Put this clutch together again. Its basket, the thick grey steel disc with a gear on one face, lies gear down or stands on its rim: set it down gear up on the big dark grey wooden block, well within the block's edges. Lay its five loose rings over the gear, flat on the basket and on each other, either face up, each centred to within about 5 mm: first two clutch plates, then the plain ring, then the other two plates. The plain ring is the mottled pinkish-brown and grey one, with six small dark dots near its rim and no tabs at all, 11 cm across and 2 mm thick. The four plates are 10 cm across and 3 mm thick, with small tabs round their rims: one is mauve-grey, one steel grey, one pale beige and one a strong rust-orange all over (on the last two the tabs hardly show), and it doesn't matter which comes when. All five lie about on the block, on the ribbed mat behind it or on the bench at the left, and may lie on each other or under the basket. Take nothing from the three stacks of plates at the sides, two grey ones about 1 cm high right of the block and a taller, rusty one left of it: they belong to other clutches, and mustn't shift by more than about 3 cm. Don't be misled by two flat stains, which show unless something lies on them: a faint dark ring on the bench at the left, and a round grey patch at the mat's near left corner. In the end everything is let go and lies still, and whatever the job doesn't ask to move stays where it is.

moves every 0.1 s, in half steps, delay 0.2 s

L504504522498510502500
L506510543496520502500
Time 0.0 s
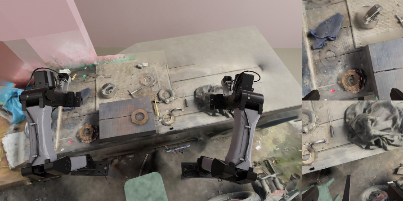C562 R581675335501589545600502495092 L402671342501588547600499500092

L514524584494538503490
L523528613493552505490
L535540632496566504486
L545548637498572502491
L549562631500576500488
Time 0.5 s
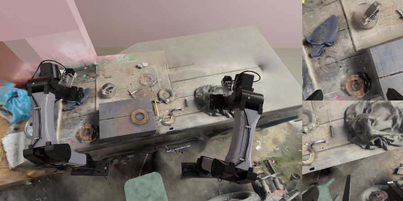C562 R581675335501589545600502495092 L403680360508593537598501478077

L554570626502576498492
L559580612505574494489
L560588604505572492493
L560590586505564492492
L557590578505558492495
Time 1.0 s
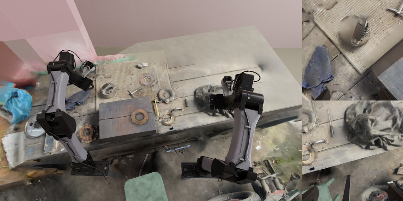C562 R581675335501589545600502495092 L409697381520594527583499444061

L549572553507542493500
L540554538507530493500
L530524521507520493500
L523516508503514492500
L522518500497510492500
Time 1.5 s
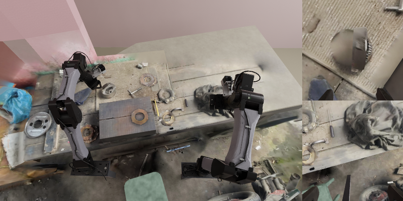C562 R581675335501589545600502495092 L414710392526593525568501426057

L520520496495508491500
L521520494495506491500
L521520494495506493500
L519518494493506493500
L519514494495506493500
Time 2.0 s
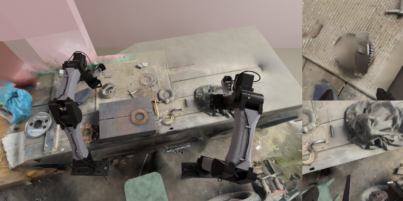C562 R581675335501589545600502495092 L414711393526593525567502425057

L519512494495506493500
L519512494495506493500
L519512494495506493500
L519512494495506493500
L519512494495506493500
L517512494495506493500
L513512495495504493500
L509506495496502496500
L505502494
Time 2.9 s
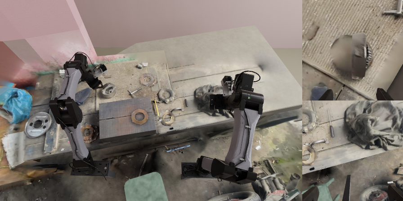C562 R581675335501589545600502495092 L416712393529593524565499424057

L503500494
L503500494
L503500494
L503500494
L503500494
L501502494
L500500496
L500500496
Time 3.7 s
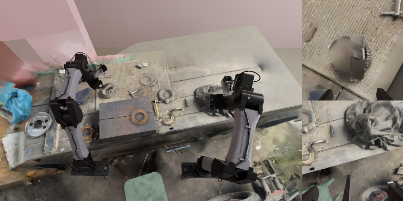C562 R581675335501589545600502495092 L417712393530592524565498424057

L508520501498502502500
L514540505499506506500
L517558508498502504500
L517564516498498504500
L510558523502494504500
L505552527504494504500
L500534522504492504478
L494520520504492504478
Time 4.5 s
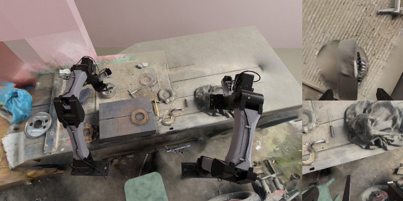C562 R581675335501589545600502495092 L422723393531593519562496422057

L491510513504492504489
L491508507502494504500
L489508505500494504500
L489506507500494504500
L491506507500494504480
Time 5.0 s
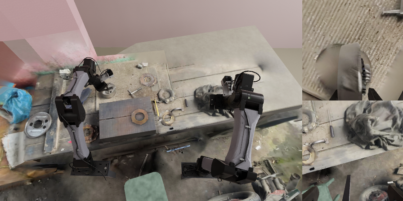C562 R581675335501589545600502495092 L422725394531593521562497422036

L491506507500494504480
L491506505500494504490
L492506503500494504493
L492506501498494504493
L492506501498494504493
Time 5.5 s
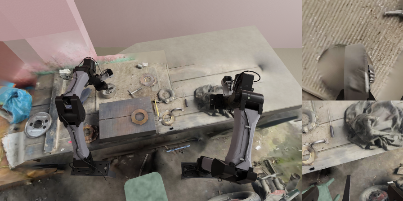C562 R581675335501589545600502495092 L422725395530593522562498422023

L492506501498494504478
L492506501498494504490
L492506501498494504490
L492506501498494504490
L492506499498494502490
L497474506504496500490
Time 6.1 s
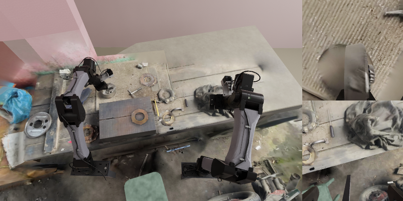C562 R581675335501589545600502495092 L422725395530593522563498422023

L501442510510498499490
L503418514514500497490
L506394521518500496490
L508398523521502494490
L509410527523502494490
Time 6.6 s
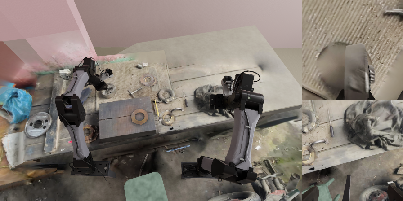C562 R581675335501589545600502495092 L422723394529594520564496423023

L508430521521502494490
L509438515519502494490
L508438519519502494490
L508438519521502494490
L508438519521502494490
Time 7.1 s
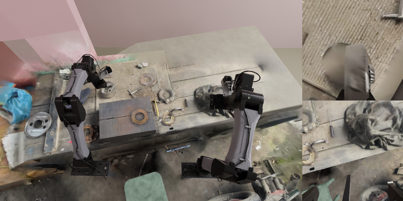C562 R581675335501589545600502495092 L422719395529593521564498423023

L508438521521502494490
L508438521521502494490
L512412521523502492490
L514386523523502492490
L538350504521474486490
L562328482520446480490
L582322440515416467490
L593296413520396458490
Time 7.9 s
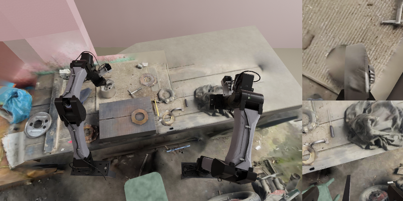C562 R581675335501589545600502495092 L424714395528593523571495430023

L584282402530378445490
L571282406536368435490
L553310409536362421490
L541338412531360411490
L528368416526364398490
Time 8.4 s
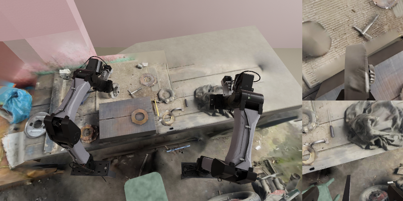C562 R581675335501589545600502495092 L442693368527589536596475489023

L520382422527368390490
L517406445529380386490
L517420470531388384490
L520430518537416407490
L525430557543440430490
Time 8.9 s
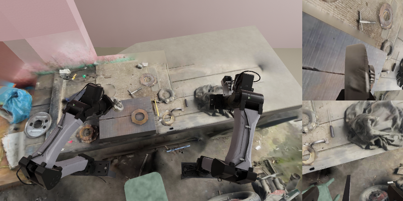C562 R581675335501589545600502495092 L446693341530580552558441557023

L523406575549462451490
L521386574554476461490
L518378566555486469490
L516384558553492475490
L513390552550494479490
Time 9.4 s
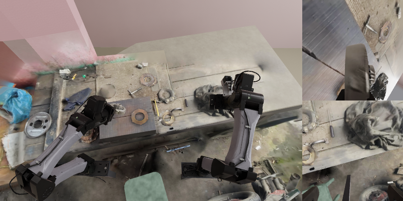C562 R581675335501589545600502495092 L447698341530575558530434569023

L511394547548494479490
L511394547548494481490
L511394547548494481490
L511392547548494481490
L511392547548494481490
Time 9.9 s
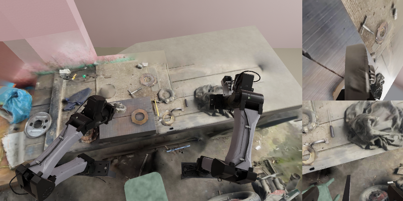C562 R581675335501589545600502495092 L447698342531575559529433569023

L511392547548496481490
L509396551554494479490
L507402555562492478490
L507408555563490476490
L507400553561492476490
L513388555561492476490
L514386558561494476490
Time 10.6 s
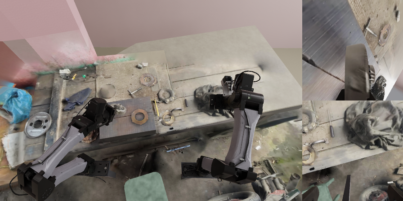C562 R581675335501589545600502495092 L446704342529574561528433568023

L507408547550494481514
L500426538542496486500
L495438528533496489516
L489460513523496494500
L493462511523498494519
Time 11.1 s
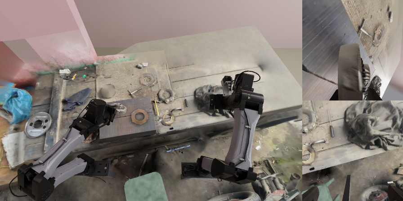C562 R581675335501589545600502495092 L447704344531569566526427564037

L495458514525498494517
L496458516527498493526
L496454520527498493518
L496460518529498493511
L498462518531498491500
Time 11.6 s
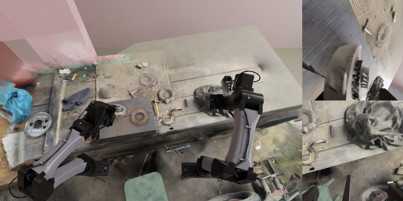C562 R581675335501589545600502495092 L446707342530571564527429566072

L500468516531498491500
L500466520533498489500
L495466512529496493500
L490466501523496494500
L483476488516496498500
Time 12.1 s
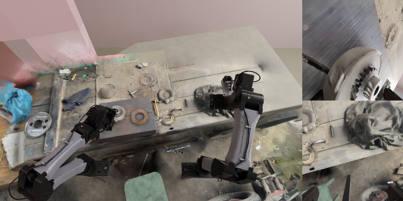C562 R581675335501589545600502495092 L444714339530572563527430566074

L478484480512496499500
L469494465508496503500
L466500455504496504500
L472476453500498504500
L478452456498500502500
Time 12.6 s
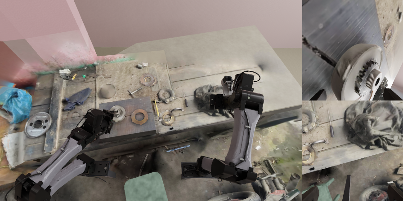C562 R581675335501589545600502495092 L442713334531570564526429565074

L495426465505518515500
L512398475516536526500
L543412492524566545493
L560440508530584559493
L572470519533596570492
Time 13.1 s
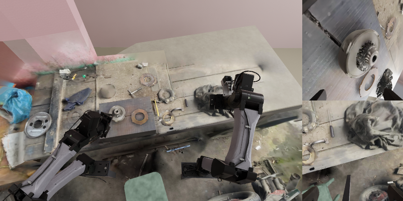C562 R581675335501589545600502495092 L444701327535572560541430559072

L580478524539602572495
L588468527548608565493
L594464527550610561495
L600468524555612556493
L607476520555612552494
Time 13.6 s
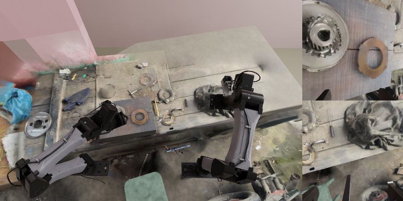C562 R581675335501589545600502495092 L463704328537582544589456507060

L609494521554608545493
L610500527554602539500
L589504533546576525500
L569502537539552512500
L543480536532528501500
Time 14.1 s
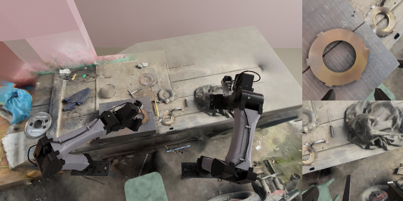C562 R581675335501589545600502495092 L483712327537587532580488441052

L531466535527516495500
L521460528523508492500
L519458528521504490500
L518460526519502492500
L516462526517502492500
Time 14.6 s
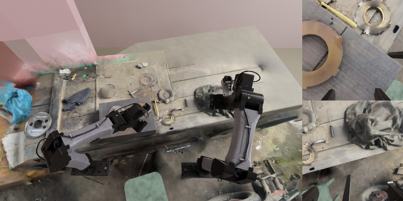C562 R581675335501589545600502495092 L486714329537587533573495432052

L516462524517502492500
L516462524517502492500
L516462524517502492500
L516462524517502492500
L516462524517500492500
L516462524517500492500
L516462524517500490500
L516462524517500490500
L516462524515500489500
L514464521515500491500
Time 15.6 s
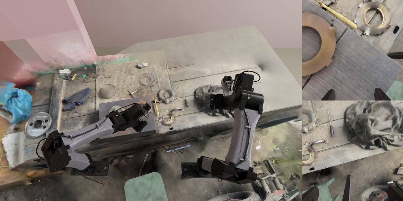C562 R581675335501589545600502495092 L486714329537586534573495431052

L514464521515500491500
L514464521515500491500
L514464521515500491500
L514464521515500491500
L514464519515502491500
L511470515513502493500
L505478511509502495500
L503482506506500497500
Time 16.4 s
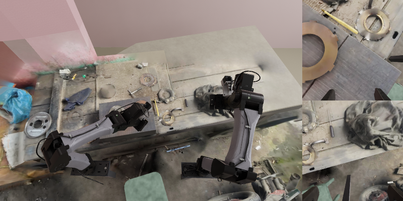C562 R581675335501589545600502495092 L488712331539584537572497431052

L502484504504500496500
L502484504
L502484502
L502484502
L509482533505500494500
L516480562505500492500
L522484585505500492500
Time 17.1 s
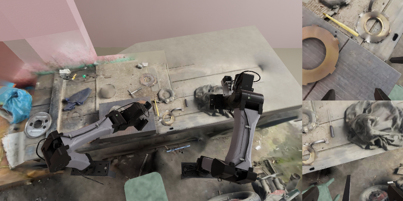C562 R581675335501589545600502495092 L488711332540583538572497431052

L519498594503500492500
L510532565498502498500
L502558536494506499500
L501556512494506499500
L500550504494506497500
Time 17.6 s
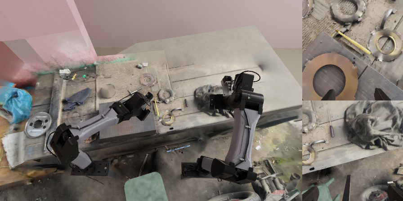C562 R581675335501589545600502495092 L491712347539582542574499433052

L496544498494504497500
L494542497494502497500
L490546495492502501500
L487548493487502505500
L483554490485500509500
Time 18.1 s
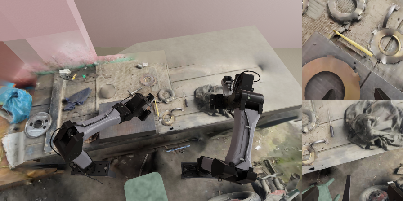C562 R581675335501589545600502495092 L492717347541581542573499431052

L479556486483500508500
L477556484483500510500
L476556482483500510500
L476556482483500510500
L476556482483500510500
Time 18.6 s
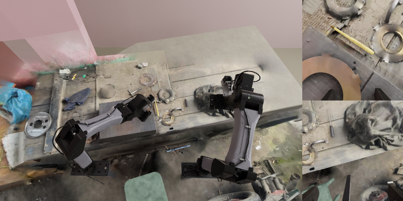C562 R581675335501589545600502495092 L492720347539583540572499431052

L476556482483500510500
L476556482483500510500
L476556482483500510500
L476556482483500510500
L476556482483500510500
L476556482483500510500
L476556482483500510460
L476556482483500510460
L471554483483500512468
L472554481483500512479
L472554481483500512479
L472554481483500512479
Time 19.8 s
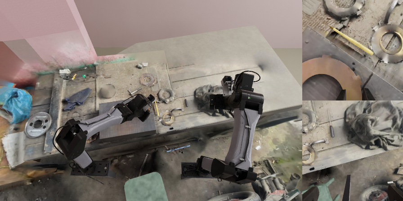C562 R581675335501589545600502495092 L492720347540583540572499431022

L472554481483500512490
L472554481483500512490
L472554481483500512490
L472554481483500512490
L472554481483500512490
L472554481483500512490
L472554481483500512490
L472554481483500512490
L487502491491500505490
L500450498500500496490
L484414494500496498490
L471380493500492496490
L426382479501482494490
L383394462503470494490
L350422449500460496490
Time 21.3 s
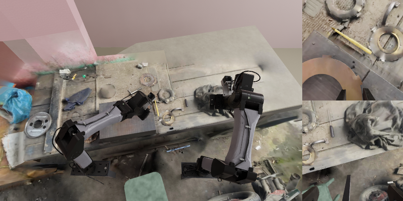C562 R581675335501589545600502495092 L490711347539583539573499431022

L339456440498456500490
L348492447496456504490
L358512456496456504490
L395526480496466502490
L430532497498476500490
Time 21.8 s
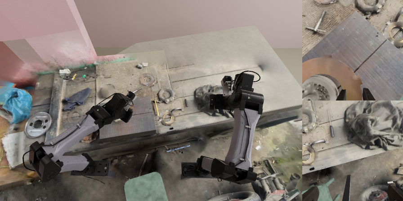C562 R581675335501589545600502495092 L465701338531582548586498449022

L463518504500486498490
L482504504504490496490
L493488507507494495490
L495486508509494495490
L493486505507494495490
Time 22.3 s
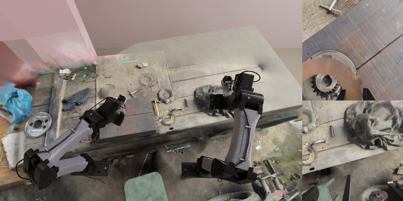C562 R581675335501589545600502495092 L457706337525584547590498456022

L493486505507494495490
L493488505507494495490
L493486505507494495490
L493488505507494495490
L493486505507494495490
L493488505507494495490
L493488505507494495490
L493486505507494495490
L493488505507494495490
L493488505507494495490
L493488505507494495490
L493488505507494495490
L493488505507494495490
L492488503507494495490
L494488503506494497490
L496490504
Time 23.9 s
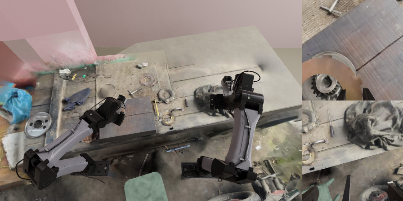C562 R581675335501589545600502495092 L456706337526583549590497457022

L498494502
L498496502
L498496500
hold
L507496511
